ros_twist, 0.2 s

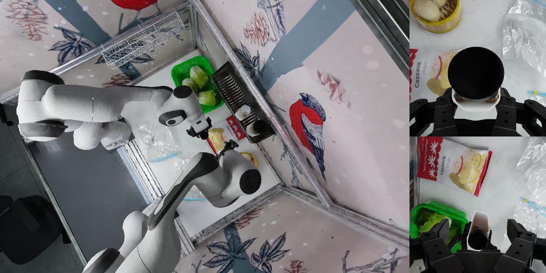R 492 -142 397, -1 32 -95, -95 -29 -9, 70. L 467 -19 272, -1 -43 -90, -100 -1 2, 41. Camera 430 -113 1177, 4 8 -100, 86 -51 0

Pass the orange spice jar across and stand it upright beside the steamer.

right_twist: {linear: {x: -0.028, y: 0.022, z: -0.046}, angular: {x: 0.21, y: 0.23, z: -0.51}}
right_gripper: {position: 0.070}
left_twist: {linear: {x: 0.015, y: -0.090, z: -0.044}, angular: {x: -0.12, y: 0.00, z: -0.02}}
left_gripper: {position: 0.001}
